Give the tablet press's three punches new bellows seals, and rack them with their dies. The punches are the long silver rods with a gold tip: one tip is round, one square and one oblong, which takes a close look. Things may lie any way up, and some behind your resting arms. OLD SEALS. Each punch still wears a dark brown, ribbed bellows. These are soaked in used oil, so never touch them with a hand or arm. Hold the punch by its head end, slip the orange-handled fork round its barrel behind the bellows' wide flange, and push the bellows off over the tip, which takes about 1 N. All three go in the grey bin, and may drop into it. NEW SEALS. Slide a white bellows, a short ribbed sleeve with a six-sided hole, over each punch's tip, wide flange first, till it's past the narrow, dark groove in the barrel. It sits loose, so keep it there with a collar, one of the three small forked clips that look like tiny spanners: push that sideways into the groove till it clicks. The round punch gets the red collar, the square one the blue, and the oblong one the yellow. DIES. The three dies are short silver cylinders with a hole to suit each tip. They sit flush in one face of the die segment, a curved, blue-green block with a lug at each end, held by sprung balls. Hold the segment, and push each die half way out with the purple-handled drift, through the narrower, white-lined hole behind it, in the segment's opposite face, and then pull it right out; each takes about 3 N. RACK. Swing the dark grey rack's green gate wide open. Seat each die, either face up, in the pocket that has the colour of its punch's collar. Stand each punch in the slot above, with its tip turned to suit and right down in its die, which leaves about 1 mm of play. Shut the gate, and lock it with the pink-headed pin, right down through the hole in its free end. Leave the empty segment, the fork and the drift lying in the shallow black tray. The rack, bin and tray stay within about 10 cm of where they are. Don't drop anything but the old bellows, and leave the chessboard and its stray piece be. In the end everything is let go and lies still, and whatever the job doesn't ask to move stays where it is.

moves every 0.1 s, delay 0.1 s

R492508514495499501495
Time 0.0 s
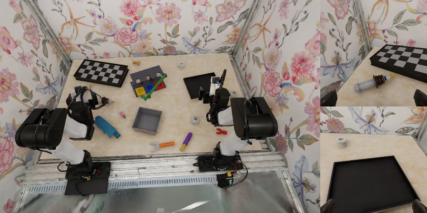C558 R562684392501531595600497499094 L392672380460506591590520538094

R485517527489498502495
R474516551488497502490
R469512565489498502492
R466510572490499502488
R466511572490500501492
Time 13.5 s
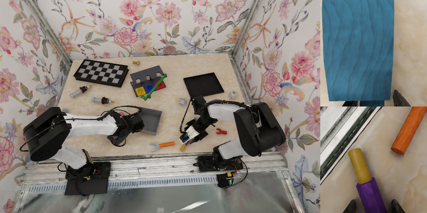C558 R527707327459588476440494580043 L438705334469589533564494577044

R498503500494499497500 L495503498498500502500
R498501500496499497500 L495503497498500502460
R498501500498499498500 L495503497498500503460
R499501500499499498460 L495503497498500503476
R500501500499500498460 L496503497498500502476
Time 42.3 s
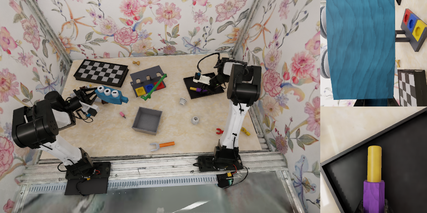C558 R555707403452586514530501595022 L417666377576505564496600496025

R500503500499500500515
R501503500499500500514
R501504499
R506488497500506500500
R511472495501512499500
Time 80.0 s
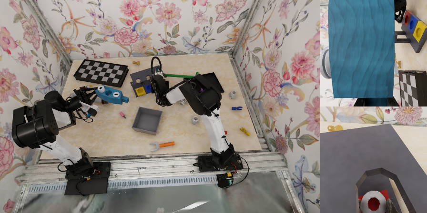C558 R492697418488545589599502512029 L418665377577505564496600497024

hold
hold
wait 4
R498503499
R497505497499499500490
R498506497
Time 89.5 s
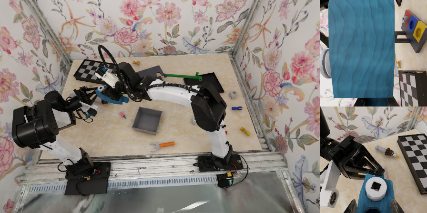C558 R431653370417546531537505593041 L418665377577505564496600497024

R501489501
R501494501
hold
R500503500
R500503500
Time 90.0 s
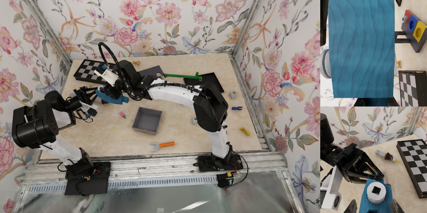C558 R431649370415543531536504593041 L418665377577505564496600497024

R500503500
R500503501
R500503500
R500503500
R500503500
R500503501
R500503500
R494508504
R488514507499500498500
R483519511
R480529513498500497500
R486532509497500495500
R492527505497500496500
R496519502498500497495
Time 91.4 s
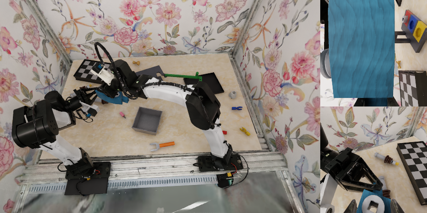C558 R426651373415542531536504593041 L418665377577505564496600497024

R497516501498500497495
R497518501498500497500
R498519501498500497500
R498520501498500496500
R498520501498500496500
R497520501498500497463
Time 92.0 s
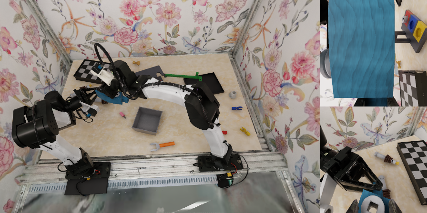C558 R426652373415543531536504593037 L418665377577505564496600497024

R497520501497500497463
R497520501497500497485
R498518501498500497500
R499513500498500497500
R500506500
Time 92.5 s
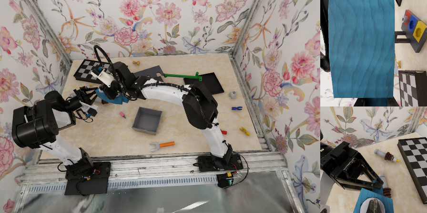C558 R425656373416545531536504593000 L418665377577505564496600497024

hold
hold
hold
hold
hold
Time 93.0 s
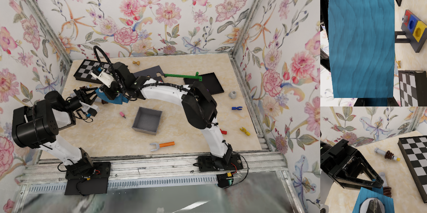C558 R425656373416546530536504593000 L418665377577505564496600496024

hold
hold
R510494498500501499500
R519487497500502499500
R539486503498506495500
R557486508496509491500
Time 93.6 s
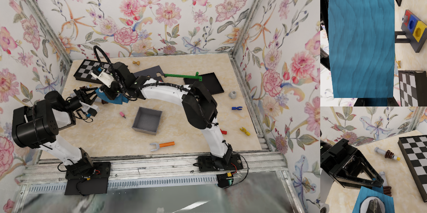C558 R425656373417546530536504593000 L418665377577505564496600496024

R575485520495514489500
R585484529495517488500
R590489531494518487500
R590495529493518486500
R589506525491518484500
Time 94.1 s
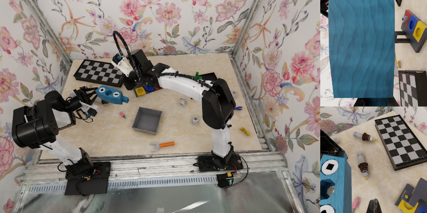C558 R452652384430560540553505585000 L418665377577505564496600497024

R588514522489518483500
R587519521487519483500
R586517521487519484500
R584513522487519485500
R582513524487518486500
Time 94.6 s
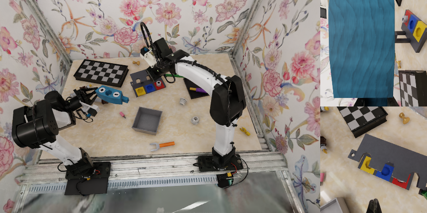C558 R485659397455578543574505567000 L418665377577505564496600497024

R581520524485518486500
R582528522482518486500
R581529520481518487500
R580526520482518488500
R575521525487517491500
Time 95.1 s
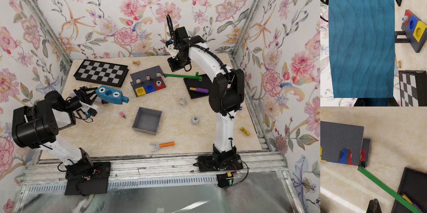C558 R516666412479590537589503545000 L418665377577505564496600497024

R571518529490516493500
R550525518491510494500
R531533506489506495500
R511539493488501496500
R499538492490499497500
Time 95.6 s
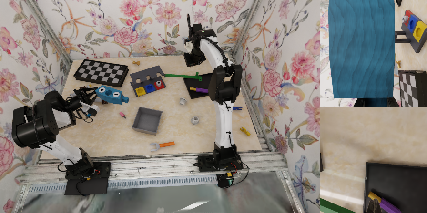C558 R538676424492596528596500527000 L418665377577505564496600497024

R497524488494499498500
R497514484496499498500
R497505482
R498493484
R499484484504500500500
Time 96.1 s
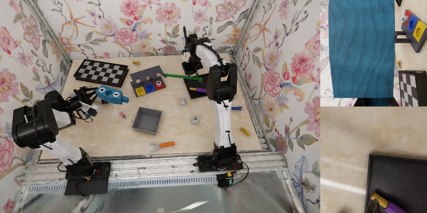C558 R537689419493598517596501529000 L418665377577505564496600497024

R500481483505501500500
R499483482504501500500
R497486480503502500500
R496488480503502500500
R496489479
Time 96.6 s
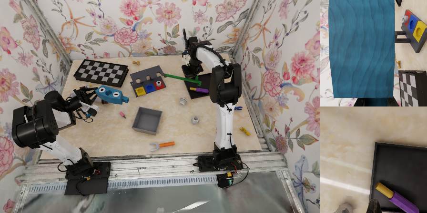C558 R536687413493598518596501530000 L418665377577505564496600497024

R496488480503501499500
R497488480503501499500
R496489479
R496490477
R496490478501501499500
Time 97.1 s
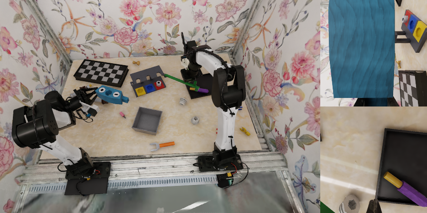C558 R534687406493598518595501530000 L418665377577505564496600497024

R496491480500500499500
R502485494504499500500
R508480505507499501500
R514472509511494503500
R517465511514488504500
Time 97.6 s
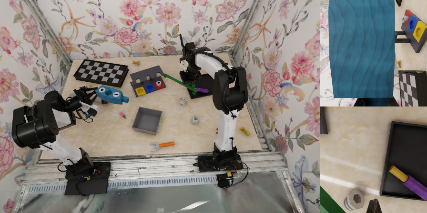C558 R533686402493598519595501531000 L418665377577505564496600497024

R522466508516476506514
R523474503516465507506
R525492498515455507513
R525504496516448508507
R525511495520445508521
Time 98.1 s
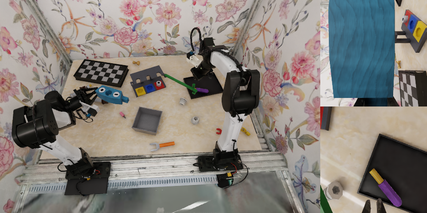C558 R544680406478593528582502558011 L418665377577505564496600497024

R524511496524444510514
R525517494524452510521
R528524493522461510514
R515532491513471510507
R502535494507479509500
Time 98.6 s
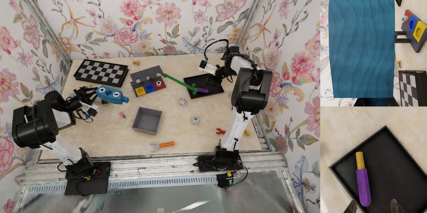C558 R561688406454584530544492590042 L418665377577505564496600497024

R491523495504485507500
R487509495503490506500
R490498495503495505500
R491495495502497505500
R492496494500498504500
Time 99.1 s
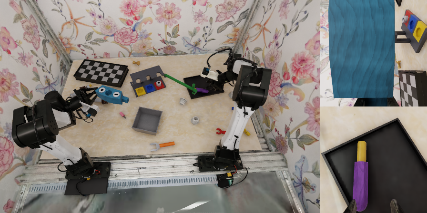C558 R562696406447581526531490594042 L418665377577505564496600497024

R492497493499498504500
R493497493499499503500
R495498495
R497497496
R498495499
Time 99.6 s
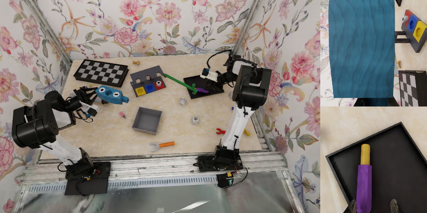C558 R561697405444579526530491595042 L418665377577505564496600497024

R499495500
R500495500
R500496500
R501498500
hold
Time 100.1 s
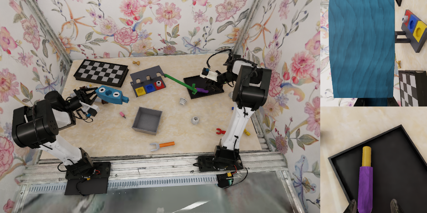C558 R560695404444579526530490595042 L418665377577505564496600497024

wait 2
R495510499497498501500
R488520499495497501500
R485528498493496502500
R484535498491496502500
R489534499491497502500
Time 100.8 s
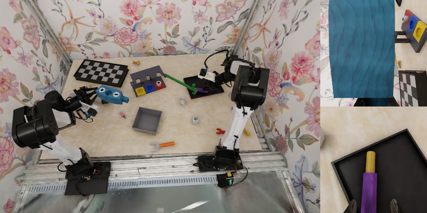C558 R556698404443579522527493596042 L418665377577505564496600497024

R494528501493499502500
R498517503496500501500
R500512502
R500510503498500500460
R500510503498500500460
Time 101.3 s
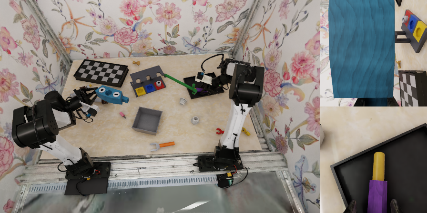C558 R554704403441579516525499597032 L418665377577505564496600497024

R500510503498500500479
R500511502498500500480
R501509501498500500480
R501508500
R502508499
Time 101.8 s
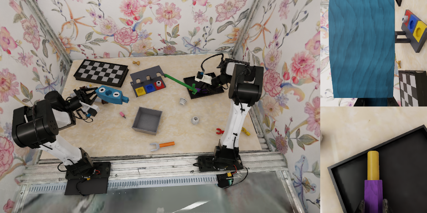C558 R554704404440579516525499597021 L418665377577505564496600497024

R503508498
R503495498502501498490
R503482498505501497490
R503471498508501496490
R503460498510501496490
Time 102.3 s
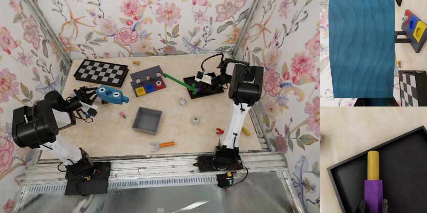C558 R554704404440578516525499597021 L418665377577505564496600497024

R502461500510501497490
R501466503509500498490
R500476502506500499490
R500482501504500500490
R500482501504500500490
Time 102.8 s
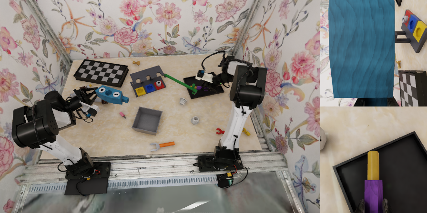C558 R554699403443579520525493597021 L418665377577505564496600497024

R499482501504500500490
R499482501504500500490
R499484500504500500490
R499491499
R499499498
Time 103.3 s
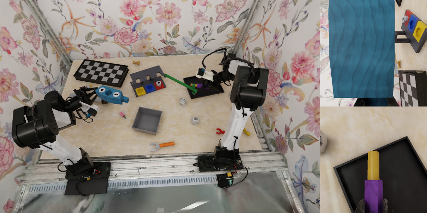C558 R555694404444579524525489596021 L418665377577505564496600497024

R499504498
R499504499
R499503500
R499503500
R499503500
R499503500
R499502500
R499502500
R500502500
R497486498502500500490 L499504506486486490490
R494470496505500499490 L499507512473472481490
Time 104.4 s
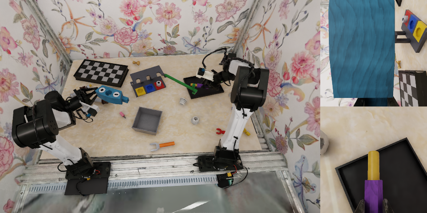C558 R554693404443579524525489596021 L418666377577505564497600495024

R490445495512500498490 L508508507467466474490
R487420495518500497490 L516504501468465471490
R486406494521501496490 L517506497470467468490
R486406493520502497490 L515507497471467466490
R480418486512505499490 L513506498474468464490
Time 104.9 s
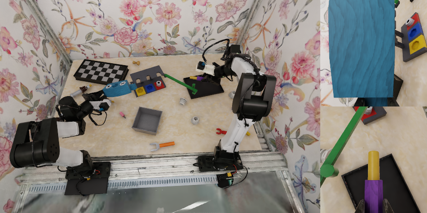C558 R550672401444575536524473593021 L428668376557512581531588464024

R475426482506507502490 L513503498476468464490
R459445476494507504490 L512500497480468463490
R447462470484507504490 L512497497482468463490
R439479467476507503490 L511495496486467463490
R438490464472507501490 L510492496488467463490
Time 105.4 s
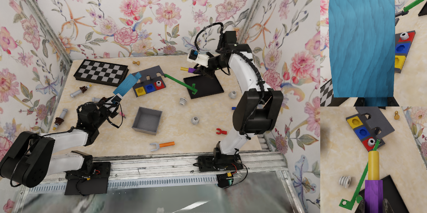C558 R536651393441572537527474593021 L441672372543521588568557453024

R439492468475505498490 L511486497492465464490
R438494474479501496490 L512482500495464465490
R442495484486498495490 L519478501499466467490
R448496492493496496490 L523477499502468469490
R460496502499496496490 L525479499504474476490
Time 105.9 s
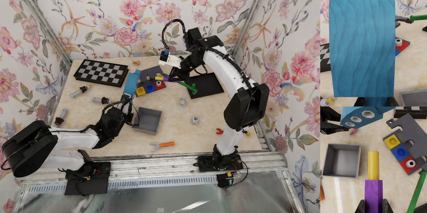C558 R503648378439579508519505598021 L456676366523528593594517472024

R469496509503497497490 L525482499506479481490
R478495513505498498490 L511483502506484487490
R484494513505499498490 L499484503506488492490
R492494511505500498490 L492483505506490494490
R497493509506501499490 L493483505506492496490
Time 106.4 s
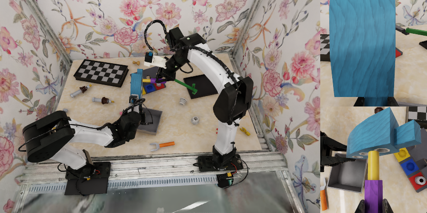C558 R490649378440580501512508599021 L466676364513525596599502486024

R501494507505501498490 L495483504506494497490
R502494507505501498490 L496484504505495497490
R502494507505501498490 L498485504505496497490
R502494508506501499490 L500487503504497497490
R501495507505501499490 L500490502503498498490
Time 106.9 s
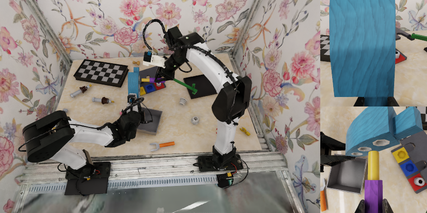C558 R490648378440580502512507599021 L465673365508521597600500491024

R500496505504501499490 L500495500
R500495504504500500490
R499496503
R499497502
R499498500
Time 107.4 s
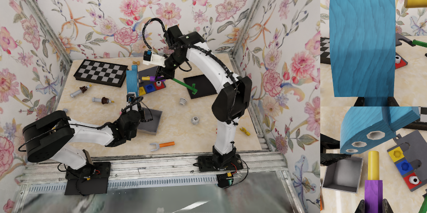C558 R490648380441581505513504599021 L464671366507519598600499494024

R500498500
hold
R500498499
R500498499
L500502500
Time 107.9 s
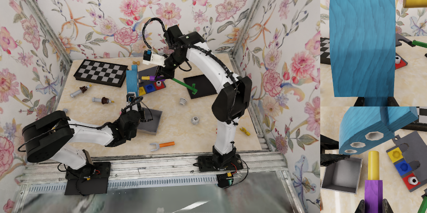C558 R490648380441581505513503599021 L464671366507519598600499493024

L500502500
L501502500
L501502499
L501502500
L500502500
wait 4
R497497501501500501490
R493494503502499501490
R493494503
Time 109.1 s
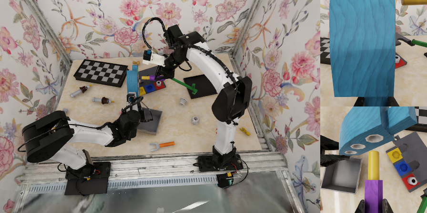C558 R490647380441581506513502599021 L464671366507519598600499493024

R495498502
R498506501
R499510501
R499510501
R499510501
R499509501
R499509500
R500509500
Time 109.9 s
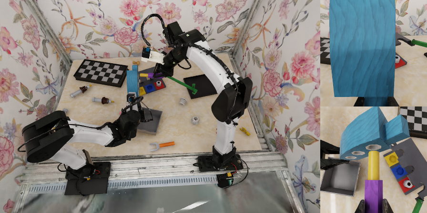C558 R488644381439579508512499599021 L464671366507519598600499493024

R500505500
R500503499
R500503500
R500503500
R501502500
R501502499
hold
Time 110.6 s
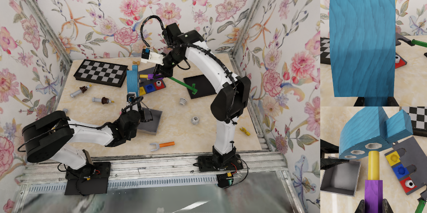C558 R488646381440580507512501599021 L464671366507519598600499493024

hold
R500498501
R500498501
R500498501
R498496502
R496494503502499501490
R493494503
R490495503
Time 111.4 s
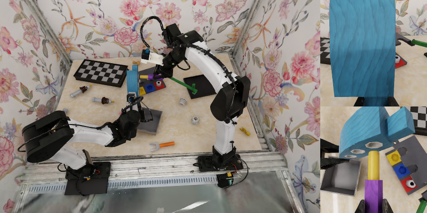C558 R488646381440580506512501599021 L464671366507519598600499493024

R488496503502498501490
R488497504
R492496505
R495496503
R497496502
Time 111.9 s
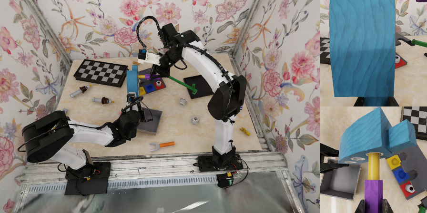C558 R484646381440580505509500600021 L464671366507519598600499493024

R498496502
R498496502
R498496502
R498496502
R499497502
R499497502
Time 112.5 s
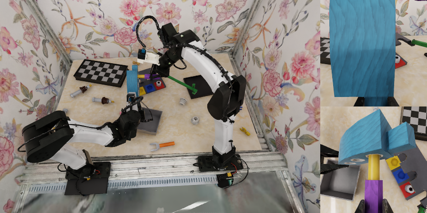C558 R484646382440580506509500600021 L464671366507519598600499493024

R499497501
R499497501
R499498501
R500498501
R500498501
R500498501
R500498501
R500499501
R500499501
R500498501
R493498502501498503490 L503502499499502502490
R487498502502497504490 L506503498499504502490
R481498503502496505490 L508504498498506503490
R476497503503495506490 L510504498498507503490
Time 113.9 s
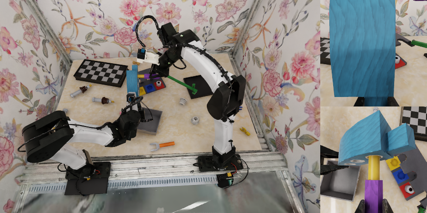C558 R483646382440579506509499600021 L465671366507519598600499493024

R477496503502495506490 L509504497498506503490
R479495502502495506490 L508504497498505503490
R481494502502496505490 L507503498499505503490
R482494502502496505490 L507503498499505503490
R481494502502496505490 L508503497499505503490
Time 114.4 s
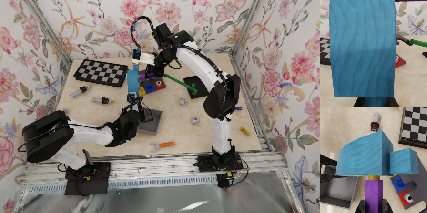C558 R478646382438578505506498600021 L465671366509519598600499491024

R481495502502496505490 L508504497498505503490
R484496501502497504490 L506503498499504502490
R487497500501497503490 L505503498499503502490
R494498501501499503490 L502502499499501501490
R500498501501500502490 L498501501500499500490
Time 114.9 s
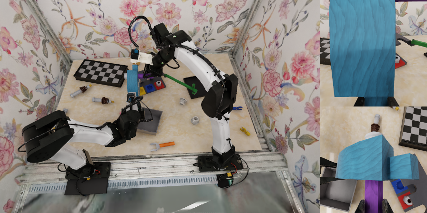C558 R476646383438578505505498600021 L465671366508519598600499492024

R503499501500501501490 L497500501
R506500500 L496500501500498500490
R513498498499502500490 L497499501
R520498496499503500490 L497499501
R526495494499505500490 L497497502501498498490
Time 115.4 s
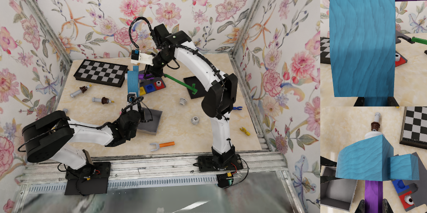C558 R477648383439579504506499600021 L465672366509521597600501491024

R530493493499505500490 L495495502502496497490
R530490495500506501490 L493494503502495497490
R529490497501506501490 L493495503502495497490
R524493496502505501490 L493495502502495497490
R519497495503505501490 L494496502502495498490
